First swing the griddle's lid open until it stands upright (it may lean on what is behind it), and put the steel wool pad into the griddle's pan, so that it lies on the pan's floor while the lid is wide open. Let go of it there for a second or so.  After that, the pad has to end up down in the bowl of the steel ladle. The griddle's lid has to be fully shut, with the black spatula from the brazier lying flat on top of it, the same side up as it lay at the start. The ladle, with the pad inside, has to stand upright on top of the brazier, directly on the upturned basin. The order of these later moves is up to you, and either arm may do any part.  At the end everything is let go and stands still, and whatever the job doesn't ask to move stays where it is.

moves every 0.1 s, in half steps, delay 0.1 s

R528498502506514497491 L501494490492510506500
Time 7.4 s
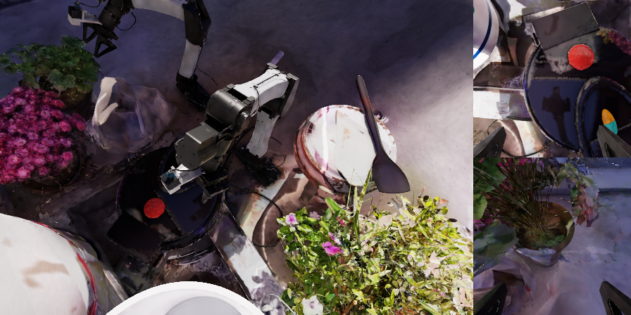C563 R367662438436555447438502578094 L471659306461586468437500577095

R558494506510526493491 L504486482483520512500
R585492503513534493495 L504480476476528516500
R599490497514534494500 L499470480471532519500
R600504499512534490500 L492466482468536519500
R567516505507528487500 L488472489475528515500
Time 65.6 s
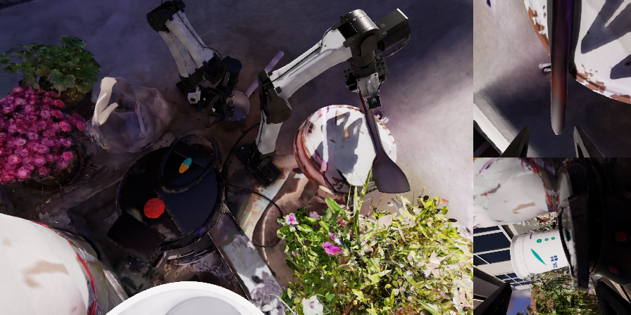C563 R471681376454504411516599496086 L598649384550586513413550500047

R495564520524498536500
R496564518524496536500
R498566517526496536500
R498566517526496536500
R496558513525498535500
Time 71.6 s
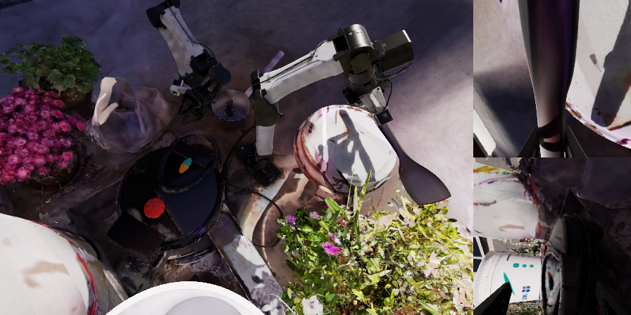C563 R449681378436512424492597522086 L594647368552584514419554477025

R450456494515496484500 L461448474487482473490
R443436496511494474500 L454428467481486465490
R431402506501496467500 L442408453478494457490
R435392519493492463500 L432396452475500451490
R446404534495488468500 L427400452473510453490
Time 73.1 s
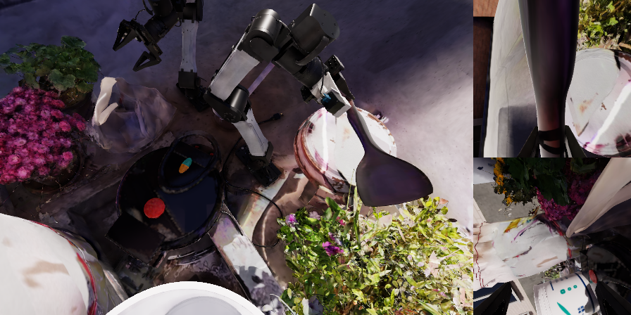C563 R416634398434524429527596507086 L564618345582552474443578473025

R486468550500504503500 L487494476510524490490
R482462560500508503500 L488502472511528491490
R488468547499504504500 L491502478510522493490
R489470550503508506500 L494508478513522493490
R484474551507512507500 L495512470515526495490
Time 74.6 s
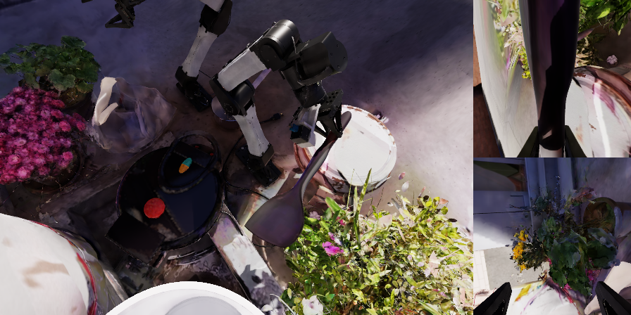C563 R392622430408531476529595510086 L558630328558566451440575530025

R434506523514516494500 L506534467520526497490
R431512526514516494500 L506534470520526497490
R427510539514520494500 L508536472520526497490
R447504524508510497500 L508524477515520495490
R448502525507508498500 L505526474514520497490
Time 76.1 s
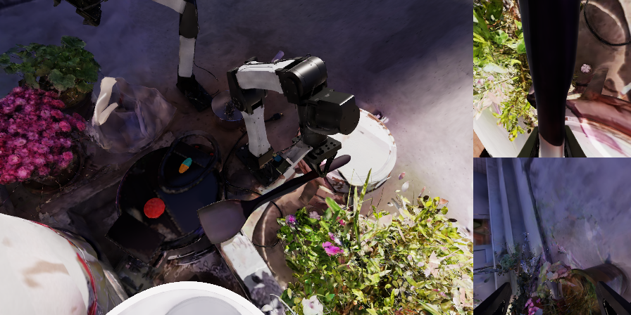C563 R357639455420556519559580512086 L552649312529584454462554575025

R450514538 L487522479510520493490
R451518537501500499500 L483520481508520494490
R452518539500502500500 L475520482507522493490
R446526551500504497500 L464522480507528493490
R452520539 L474518484507522493490
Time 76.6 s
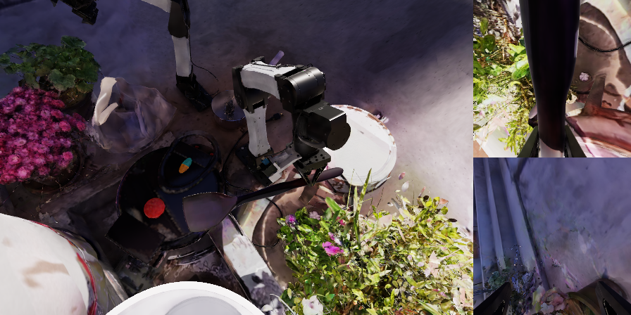C563 R349646466426562526566575508086 L544653308520587454476550583025

R454522542499502499500 L469510489503520491490
R456522546500502500500 L460508493500522492490
R455528556500504497500 L448510494500526494490
R459524546 L462508497500518494490
R460526545499500499500 L463504498497518494490
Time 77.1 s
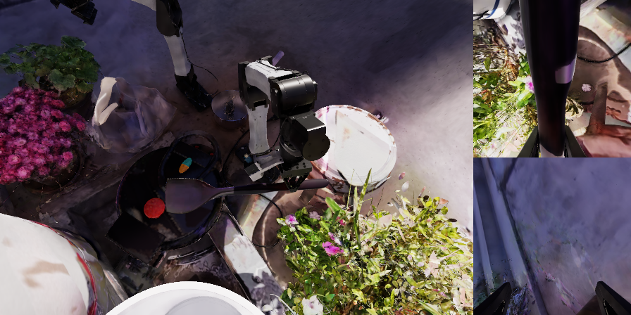C563 R343656477434568530572569504086 L534655305511588453494548588025

R463528548497500500500 L460506501497518494490
R462532560497502500500 L452504504496522496490
R466528550497502500500 L466502504496516496490
R467530549497500500500 L468502502496516496490
R469530550497500500500 L466504501496518496490
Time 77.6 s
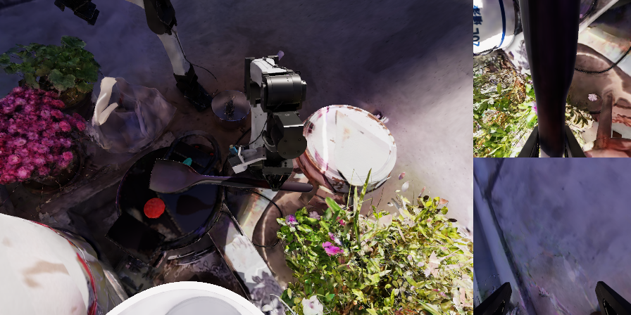C563 R340665488441574532578563499086 L523655306503587451509549587025

R469538562497502500500 L456506503498524496490
R472530553497502500500 L469504501496518496490
R474536550497500500500 L470506499497518497490
R476536552497500500500 L466508498497520497490
R479542563496502499500 L456508497497526497490
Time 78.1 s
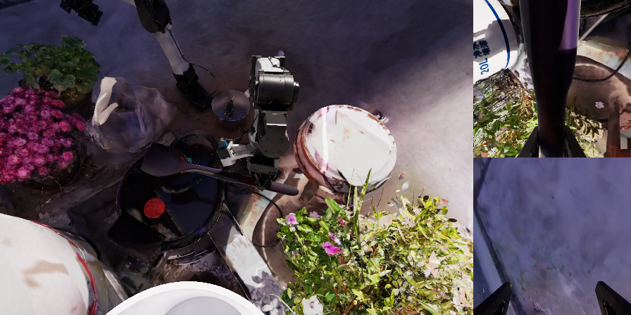C563 R337674498447578533581558494086 L515655307495587451523549584025

R479536554 L465508497497520497490
R482540554494502500500 L460514487497520497490
R486542553494500500500 L453520477500524497490
R487546563494502500500 L443526468500526497490
R487540554 L455522469499520499490
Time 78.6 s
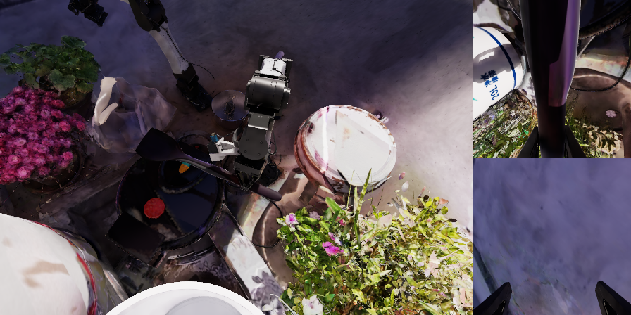C563 R338684510453582533584553488086 L505657307486587454538548579025

R489544553494500500500 L455530460497516497490
R490544551494500500500 L453536450497512497490
R493552560494502500500 L446540443497512497490
R494544552494502500500 L459534447497506497490
R498548551494502500500 L462536444
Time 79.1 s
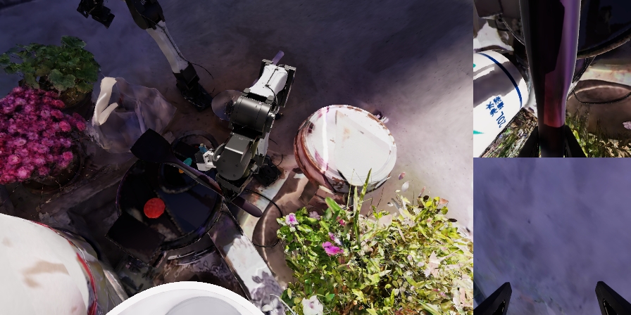C563 R340695521459586532586547482086 L494664300481589459548544575025

R500548552493502502500 L462540444493500499490
R504554559493502502500 L456550439494500497490
R501546551493502502500 L466542446494498497490
R495528531 L466544443491496497490
R486508512499496507500 L465546444490494499490
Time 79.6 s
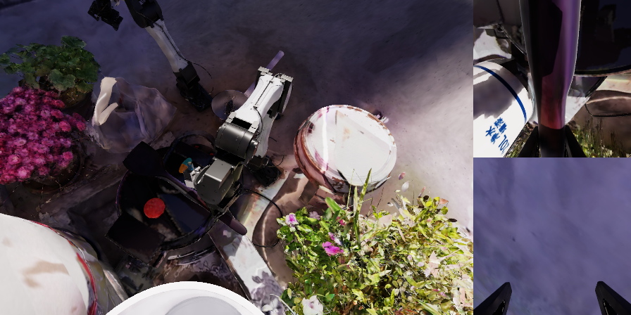C563 R344705531465589530587542475086 L486673292480590462551543574025

R482496502500494508500 L460552443491494497490
R482494502500494508500 L465552447493494499490
R483496500500496508500 L473548455493494499490
R484496502502496507500 L484542468490494499490
R487496502500496506500 L489540476490494499490
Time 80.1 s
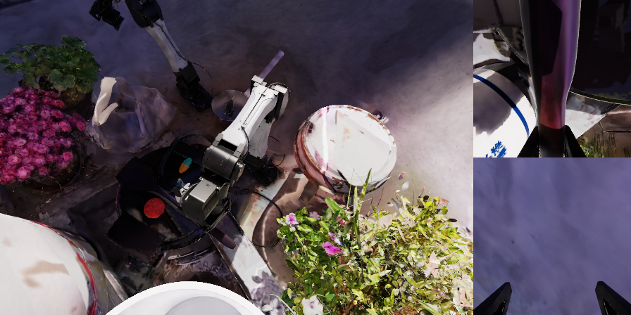C563 R343706532464589529587543476086 L479683284481590462551543575025

R492500500 L495542482491494497490
R494500500 L501540484493494499490
L502526486493496499527
L502514486492496500527
R501506501 L504502487492496500518
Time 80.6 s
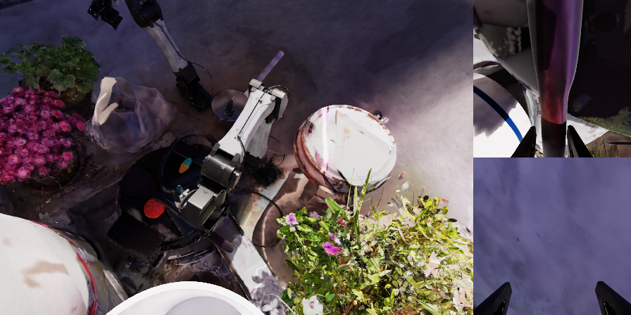C563 R341705532461587529586546477086 L477690283481590461550543575042

R503506500 L507506493494496497500
R503506500 L508506497496496496500
R501504499 L508506497496496496500
L508488500
L507472501
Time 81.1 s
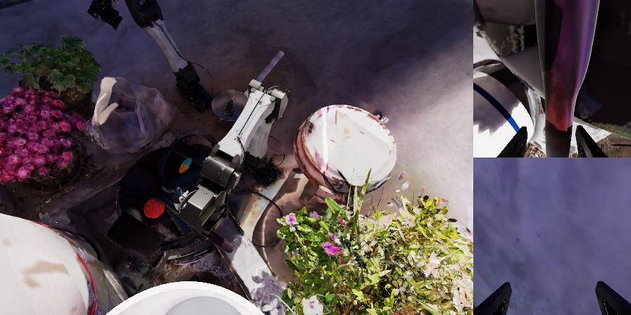C563 R341705532461588529586545477086 L477691282481589459550544575051

L504460504
L503454506
L504458507
L506466511
L506468511
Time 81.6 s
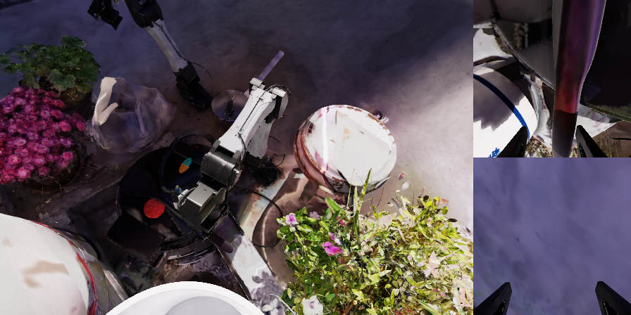C563 R341705532461588529586545477086 L478686282482589458549545574051

L504466510
L504466510
L504472507
L504480507
L504484507
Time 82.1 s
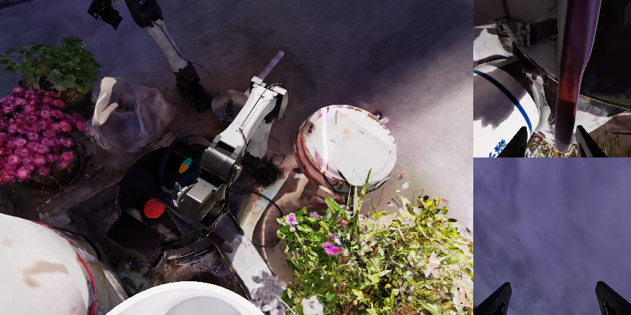C563 R341705532461588529586545477086 L478682282482589458549545574051

L503486506
L502486504
L501488501
L501494501
L501496501
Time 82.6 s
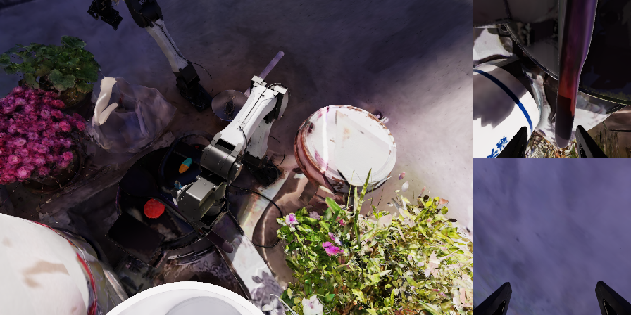C563 R341705532461588529586545477086 L478681283482589458549545574051

hold
hold
hold
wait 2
L476490516499508507500
L451480534497516511500
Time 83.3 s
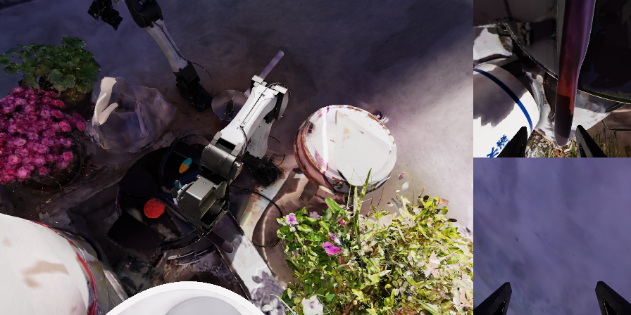C563 R341705532462588529586545477086 L478681283483589458550545574051

L456480532497514511500
L449480540500516514500
L443484543502518516500
L432482554503522517500
L445486544505518515500
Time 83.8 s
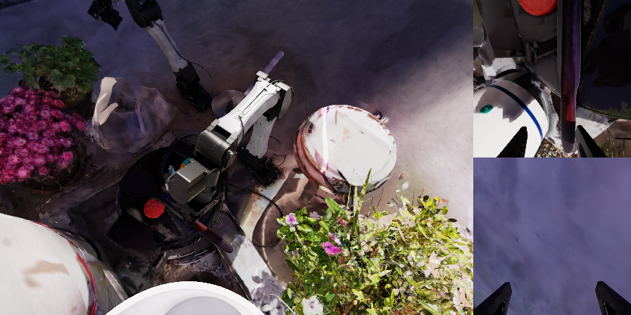C563 R341705532462588529586545477086 L469676291473587458555550567051

L446488545505518515500
L443492551507518515500
L432492563509524517500
L446494548509518514500
L448496549509518514500
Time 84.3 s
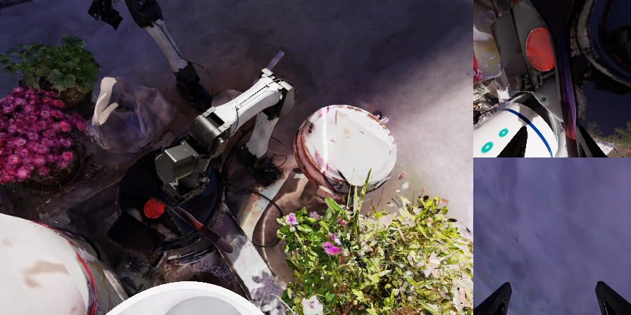C563 R342705532462588529586545477086 L458674301461585464560553560051

L445498555509520514500
L435498571510524515500
L449498554509518514500
L453504555512518511500
L453508561513520510500
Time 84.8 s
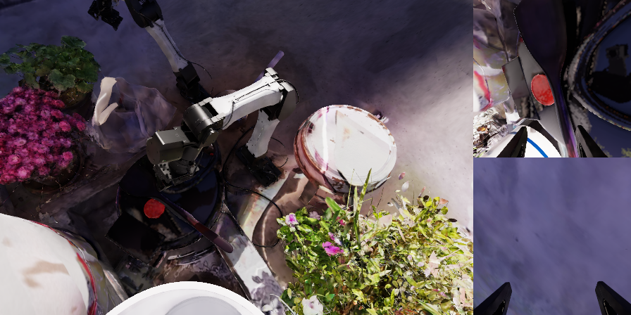C563 R342705532462588529586545477086 L449672313452584473565554553051

L445510575514524511500
L455510559513518510500
L461512559514518508500
L464516567516520507500
L458518585517526508500
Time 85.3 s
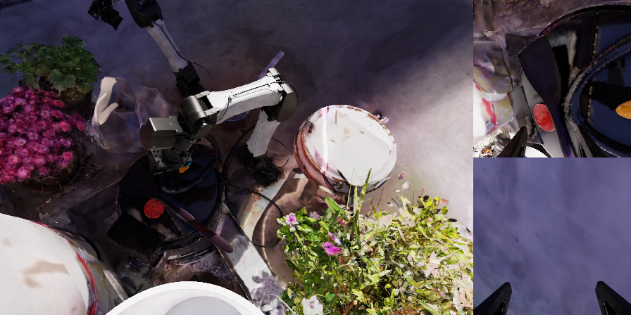C563 R342705532462588529586545477086 L442672325446582484569555547051

L466518567514520505500
L471516566514518505500
L471516571516520504500
L468520589518524504500
L476518569516518504500
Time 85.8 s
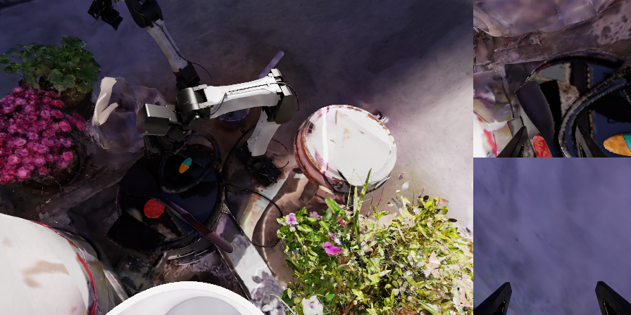C563 R342705532462588529586545477086 L436673339443582497574554540051

L481522570517518502500
L484522575516520501500
L483522594518526501500
L486518573516520501500
L491520571516518498500
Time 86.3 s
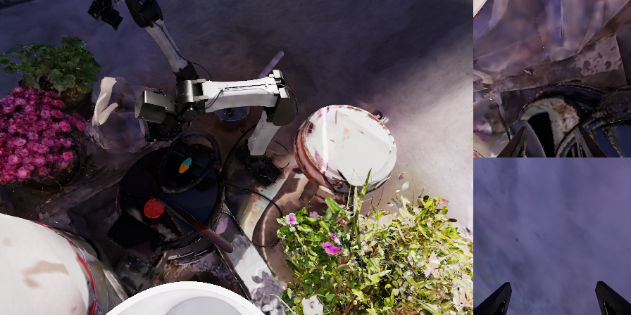C563 R342705532462588529586545477086 L434675354443581511579551533051

L495524575517520497500
L497528593518526495500
L498526572515520495500
L500526572515518495500
L506530578515520493500
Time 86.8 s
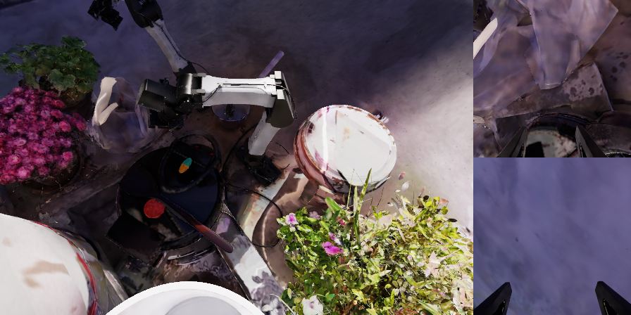C563 R342705532462588529586545477086 L434676368446581523584549525051

L511534593518524490500
L507528571515518493500
L512530569515518490500
L517534575514520488500
L524536591515526487500
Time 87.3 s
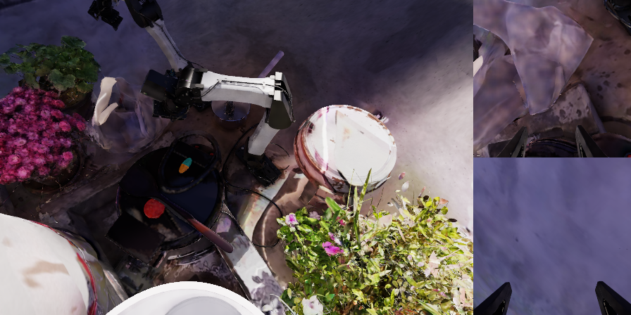C563 R342705532462588529586545477086 L437678382452581534588545517051

L517534572514520488500
L520534566512518487500
L526536571514520485500
L535538585514524483500
L527536567512520484500
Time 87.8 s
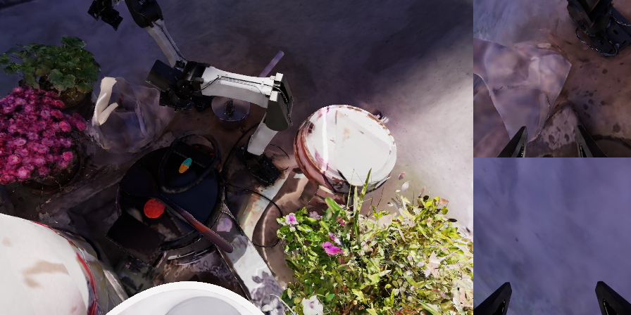C563 R342705532462588529586545477086 L442680396461581544591541507051

L530536564511518486500
L539536567512520484500
L549538579511524483500
L537532563509520484500
L540532560509518484500
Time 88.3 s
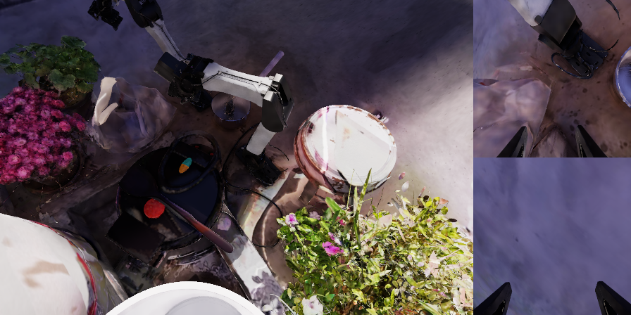C563 R342705532462588529586545477086 L450683409473581553594535495051

L547536561509520481500
L560538571508524480500
L547532555508520483500
L551534551507520481500
L558536552508520480500
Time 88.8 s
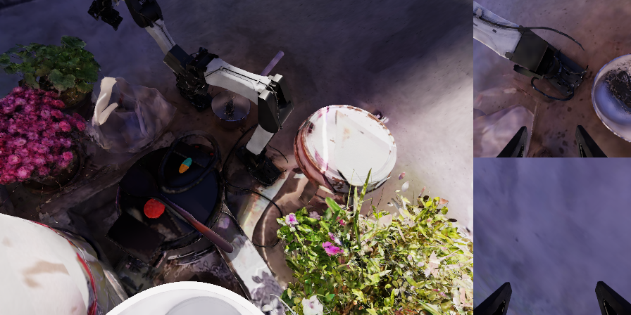C563 R342705532462588529586545477086 L459685420485580558594530484051

L571538562507524479500
L556534548505520480500
L555532544505518480500
L563534544505520480500
L579536550504524479500
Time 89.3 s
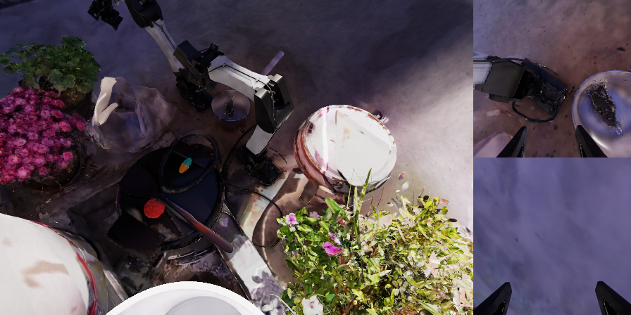C563 R342705532462588529586545477086 L470688428498580561593524472051

L565532539502520480500
L563530535502518480500
L569534532501520479500
L584536536501524476500
L569532529501520479500
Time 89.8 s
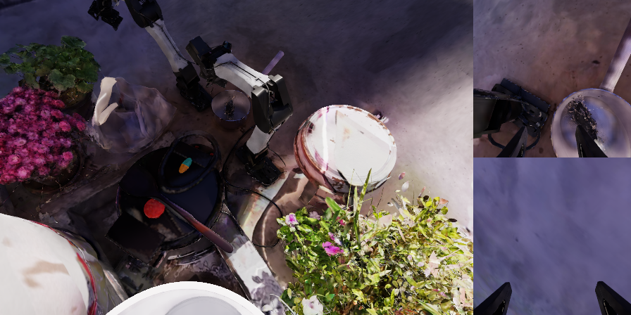C563 R342705532462588529586545477086 L484690435512579560590517460051

L569532524498520479500
L576532522498520479500
L588534523497524477500
L573532517498520479500
L561528511497516480500
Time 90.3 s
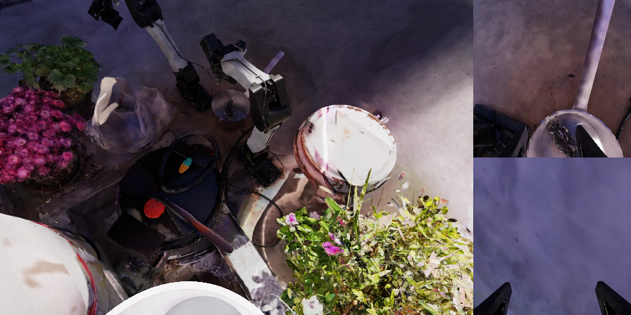C563 R342705532462588529586545477086 L498693440526578557584510447051

L554528507497514483500
L554528507497514483500
L550528506497512483500
L540526505495510485500
L535524503497510486500
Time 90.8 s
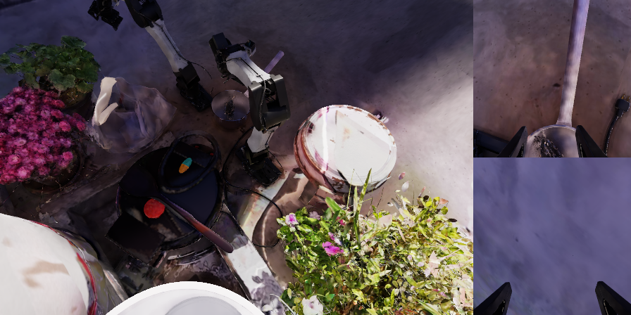C563 R342705532462588529586545477086 L507694441534577554580506441051

L531524502497508486500
L530524501497508486500
L530524501495508487500
L531524502495508487500
L526524502495508487500
